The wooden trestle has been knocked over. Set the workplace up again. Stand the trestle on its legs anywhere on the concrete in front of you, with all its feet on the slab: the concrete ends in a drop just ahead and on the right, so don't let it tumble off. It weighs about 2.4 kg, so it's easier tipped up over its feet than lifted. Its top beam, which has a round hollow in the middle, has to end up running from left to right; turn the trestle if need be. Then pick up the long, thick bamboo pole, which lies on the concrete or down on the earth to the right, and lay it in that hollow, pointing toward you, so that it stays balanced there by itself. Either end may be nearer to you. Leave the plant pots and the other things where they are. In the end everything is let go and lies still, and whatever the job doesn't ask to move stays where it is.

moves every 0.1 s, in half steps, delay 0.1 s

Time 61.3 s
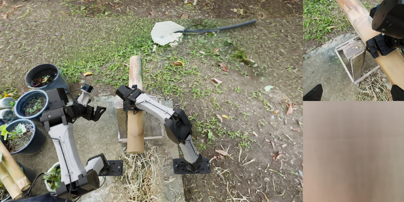C561 R476717361496595532600503505094 L432669340538571560588493453094

R499504496
R499504496
R499502496
R498498493
R498496493
R498492493
R496490493
R496488493
R497488491
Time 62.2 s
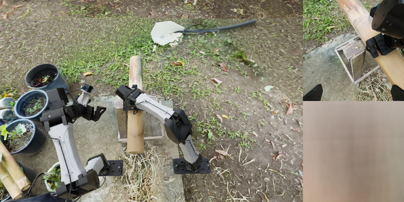C561 R476717362496595532600503504094 L432669340538571560588493453094

R497488491
R497490491
R497490491
R497490491
R497490491
R497490491
R497492489496496501500
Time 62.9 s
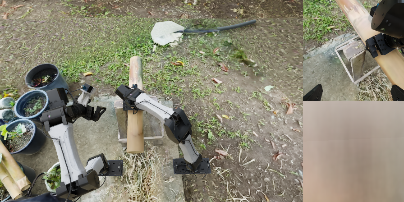C561 R476716362496595532600503503095 L432669340538571560588493453094

R498494487496496501500
R498496485494494500500
R497500480491494502500
R497502480491496502500
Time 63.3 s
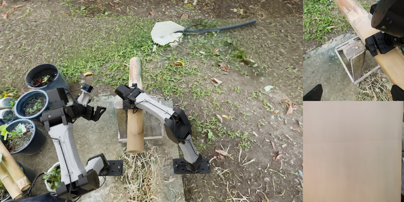C561 R475715363497594534600502503095 L432669340538571560588493453094

R499502481491496502500
R499502483493498502500
R498500485494498500500
R500500487
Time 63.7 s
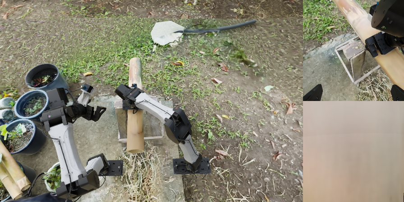C561 R475715362495595532600503504095 L432669340538571560588493453094

R502498492
hold
hold
R499496502
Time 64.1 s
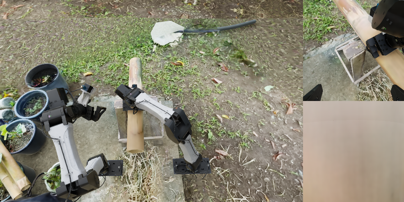C561 R475716361496595530600503505095 L432669340538571560588493453094

R499496502
R499496502
R499496502
R499496502
R499496502
R499496502
R499496502
R497488503
R495480503
R498464501
R501458498
R503444497
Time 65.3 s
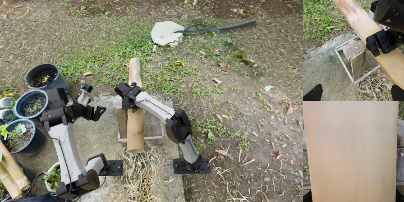C561 R474709362493594532600505505095 L432669340538571560588493453094

R506434493
R518430489494500500500
R534442483491500502500
R554458474487500509500
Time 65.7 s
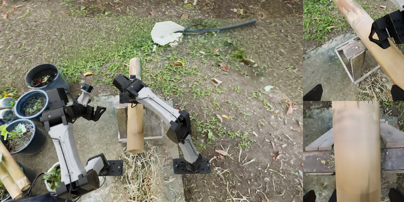C561 R474694362489593535599510505095 L432669340538571560588493453094

R564448473490498520500
R564442475495498530500
R552448478498496535500
R518476489499494525500
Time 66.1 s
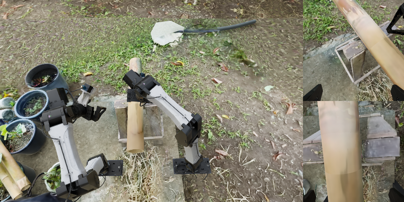C561 R487685358481593532598520501095 L432669340538571560588493453094

R492500498497492516500
R480516504498492508500
R482520505497492503500
R486520504498494501500
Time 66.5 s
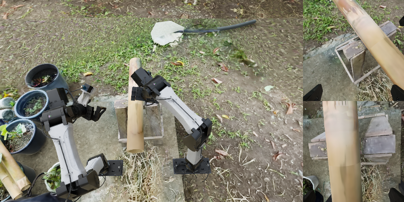C561 R488682357475592531597526502095 L432669340538571560588493453094

R486518504499494502500
R489520503
R493514502
R495504503
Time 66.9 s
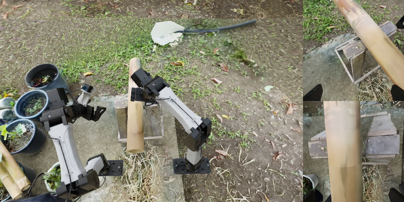C561 R487685357474592530596526504095 L432669340538571560588493453094

R497500503
hold
hold
hold
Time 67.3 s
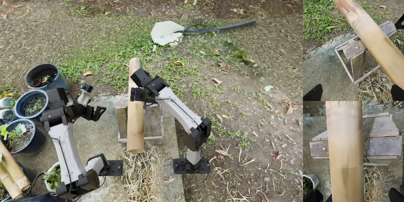C561 R486684358473591531596527505095 L432669340538571560588493453094

hold
hold
hold
hold
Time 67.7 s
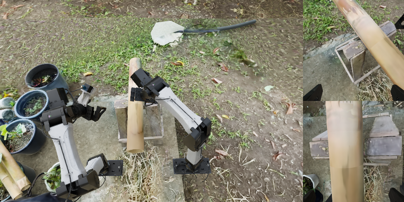C561 R486684358473591531596527505095 L432669340538571560588493453094

hold
hold
hold
hold
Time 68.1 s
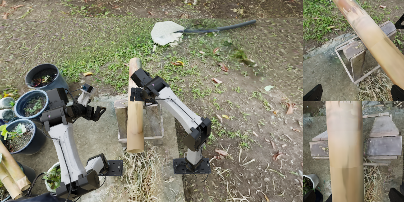C561 R486684358473591531596527505095 L432669340538571560588493453094

hold
hold
hold
hold
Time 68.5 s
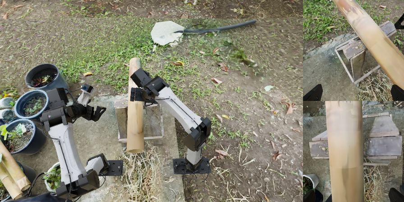C561 R486685358473591531596527505095 L432669340538571560588493453094

done
